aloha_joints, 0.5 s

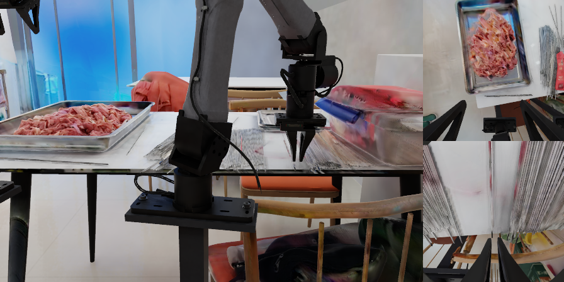R joints -37 100 63 -53 1 -42, 238 -409 31, 0 -1 -100, 8 -100 1, 12. L joints 12 77 100 -85 7 11, 278 268 305, 47 -2 -88, -2 -100 1, 92. Camera -524 -353 262, 95 17 -26, 18 -98 0
[0.203, 1.346, 1.743, -1.476, 0.129, 0.196, 1.00, -0.654, 1.737, 1.104, -0.923, 0.022, -0.732, 0.13]

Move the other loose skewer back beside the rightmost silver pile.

[0.203, 1.346, 1.743, -1.476, 0.129, 0.196, 1.00, -0.650, 1.771, 1.067, -0.873, 0.023, -0.735, 0.12]
